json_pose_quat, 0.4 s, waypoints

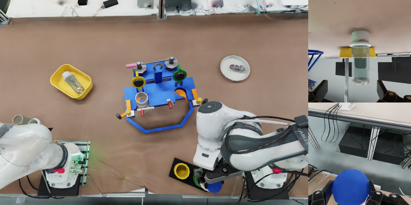R -105 -183 224, -69 -17 -71, -25 97 0, 62. L 83 779 129, 82 -53 -23, 54 84 1, 84. Camera -14 30 934, 33 2 -94, 0 -100 -2
{"right": {"position": [-0.105, -0.183, 0.224], "rotation": [0.380, 0.115, -0.917, 0.046], "gripper": 0.062}, "left": {"position": [0.083, 0.779, 0.129], "rotation": [0.596, 0.225, 0.751, -0.173], "gripper": 0.084}}

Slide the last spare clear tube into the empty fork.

{"right": {"position": [-0.104, -0.184, 0.225], "rotation": [0.380, 0.117, -0.916, 0.046], "gripper": 0.023}, "left": {"position": [0.100, 0.783, 0.106], "rotation": [0.605, 0.207, 0.751, -0.163]}}
